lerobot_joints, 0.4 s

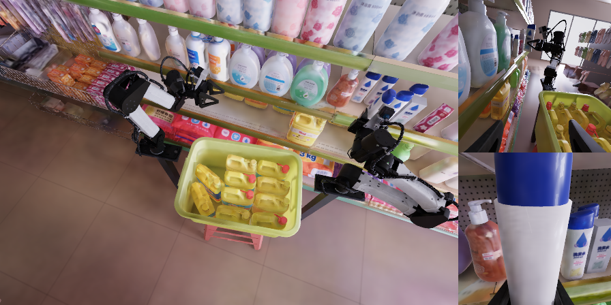R joints 67 8 22 -6 81 -4, 185 -409 441, 97 -24 2, -24 -97 -7, 37. L joints -24 82 21 77 70 -26, 192 162 385, -9 -99 9, -98 10 19, 67. Camera -407 -17 1077, 45 10 -89, 22 -98 0
{"right_j1.pos": 67.1, "right_j2.pos": 8.1, "right_j3.pos": 21.9, "right_j4.pos": -5.8, "right_j5.pos": 80.7, "right_j6.pos": -3.7, "right_grip.pos": 40, "left_j1.pos": -23.9, "left_j2.pos": 81.6, "left_j3.pos": 20.9, "left_j4.pos": 76.5, "left_j5.pos": 70.5, "left_j6.pos": -25.7, "left_grip.pos": 72}

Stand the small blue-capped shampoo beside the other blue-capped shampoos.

{"right_j1.pos": 66.6, "right_j2.pos": 7.6, "right_j3.pos": 19.4, "right_j4.pos": -9.2, "right_j5.pos": 80.0, "right_j6.pos": -4.6, "right_grip.pos": 0, "left_j1.pos": -23.9, "left_j2.pos": 81.6, "left_j3.pos": 20.9, "left_j4.pos": 76.5, "left_j5.pos": 70.5, "left_j6.pos": -25.7, "left_grip.pos": 73}
